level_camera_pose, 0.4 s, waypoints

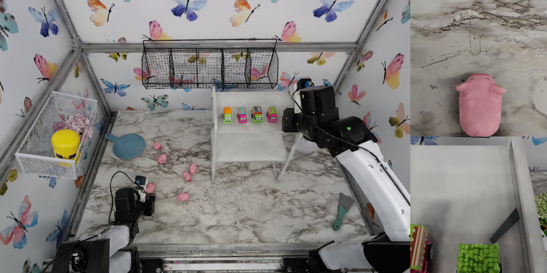R 274 503 498, 1 57 82, 100 -2 0, 25. L -227 844 385, 13 62 77, 99 -1 -16, 50. Camera 872, 0 77 63, 100 -1 0
R569626375501557582600498500025 L443711346513562577599499484050

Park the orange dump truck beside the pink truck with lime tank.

R567628377498556583600500502020 L443711352511558581599501486050
